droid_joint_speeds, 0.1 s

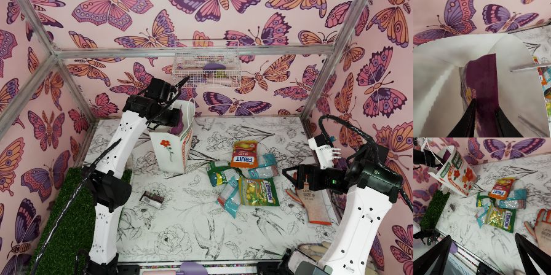R joints -34 66 83 -90 -49 -35, 223 -303 315, 59 52 -62, 30 -85 -42, 94. L joints -23 129 145 -70 3 -8, 499 87 253, 52 -28 -81, -31 -94 12, 24. Camera -112 -30 898, 63 -1 -78, -2 -100 0

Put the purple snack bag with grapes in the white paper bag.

[0.00, 0.00, 0.00, 0.00, 0.00, 0.00, 0.00, 0.03, 0.09, -0.13, 0.07, 0.05, 0.17, 0.80]
